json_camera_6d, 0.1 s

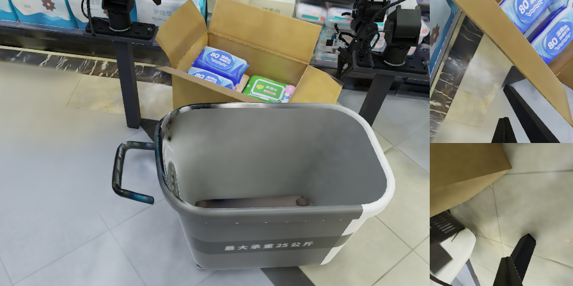R 435 -236 1496, -42 79 44, 73 1 68, 0. L -186 -462 1394, 23 71 66, 33 58 -74, 0. Camera 1203, 4 -64 -76
{"right": {"position": [0.435, -0.236, 1.496], "rotation": [-0.539, -0.608, 0.583, 0.730, 0.009, 0.684], "gripper": 0.000}, "left": {"position": [-0.186, -0.462, 1.394], "rotation": [0.915, -0.392, 0.100, 0.331, 0.583, -0.742], "gripper": 0.000}}

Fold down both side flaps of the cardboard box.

{"right": {"position": [0.428, -0.217, 1.481], "rotation": [-0.582, -0.530, 0.617, 0.684, 0.091, 0.724], "gripper": 0.000}, "left": {"position": [-0.186, -0.462, 1.394], "rotation": [0.915, -0.392, 0.100, 0.331, 0.583, -0.742], "gripper": 0.000}}
